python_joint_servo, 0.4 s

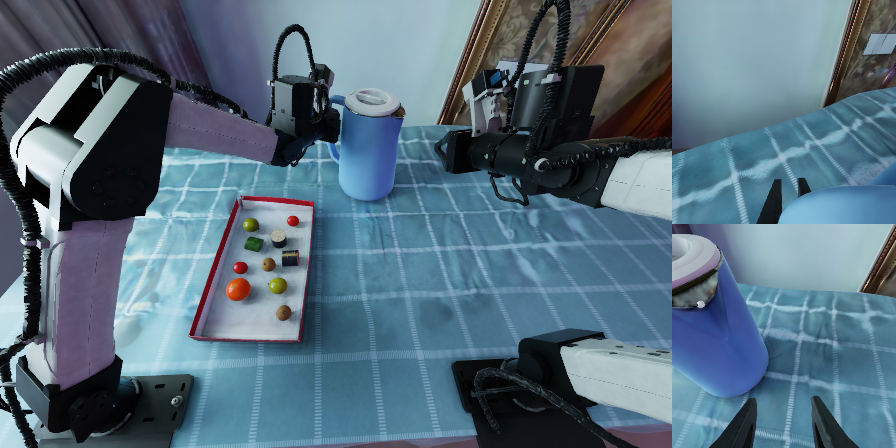R joints 8 70 42 -2 -1 -1, 379 -249 185, 86 15 -49, 18 -98 0, 40. L joints -32 131 91 26 -4 -5, 561 -28 145, 86 -46 -24, -46 -89 6, 12. Camera -17 -5 462, 60 -4 -80, -4 -100 2
right.servo_j([0.145, 1.214, 0.734, -0.032, -0.025, -0.017])
right.gripper.move(0.040)
left.servo_j([-0.557, 2.283, 1.595, 0.445, -0.067, -0.082])
left.gripper.move(0.012)

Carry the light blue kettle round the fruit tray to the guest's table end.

left.servo_j([-0.487, 2.228, 1.648, 0.395, 0.022, -0.104])
left.gripper.move(0.000)
